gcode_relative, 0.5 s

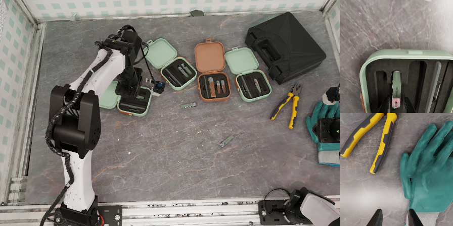R 222 -393 101, 34 1 -94, 0 -100 0, 30. L 396 173 32, -2 -5 -100, -97 25 1, 17. Camera -20 47 880, 37 1 -93, -3 -100 -2

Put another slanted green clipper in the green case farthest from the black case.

T1 G91 G1 X0.0 Y0.0 Z0.0 A0.0 B0.0 C0.0 S30.2
T2 G91 G1 X0.0 Y-2.3 Z34.6 A0.4 B-0.4 C0.5 S17.0
